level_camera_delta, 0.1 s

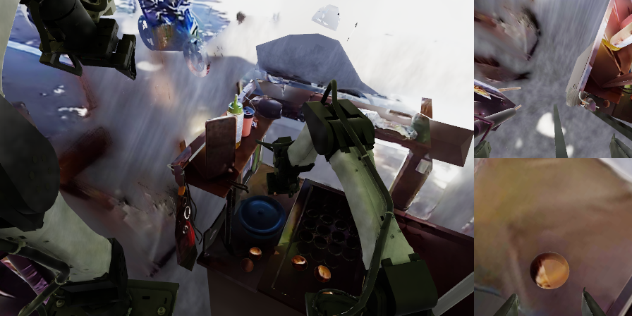R 161 767 657, -3 92 39, 100 -1 9, 48. L -224 244 474, 5 88 47, 99 -1 -10, 92. Camera 548, 2 69 73, 100 -3 0

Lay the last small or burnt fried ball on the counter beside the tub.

R526446472506496502501 L500500500
